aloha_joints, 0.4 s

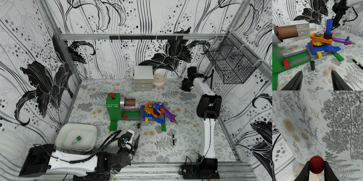R joints -4 145 133 -53 -3 101, 590 -339 62, 43 3 -90, -88 26 -41, 27. L joints -88 54 14 18 -57 -20, 158 69 165, 87 -46 -18, -47 -88 0, 50. Camera -125 60 884, 64 -1 -77, -1 -100 0
[-1.528, 0.950, 0.242, 0.321, -0.989, -0.342, 0.53, -0.075, 2.537, 2.315, -0.917, -0.056, 1.762, 0.29]

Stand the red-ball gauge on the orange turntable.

[-1.528, 0.950, 0.242, 0.321, -0.989, -0.342, 0.52, 0.034, 2.323, 2.213, -0.964, 0.084, 1.733, 0.13]
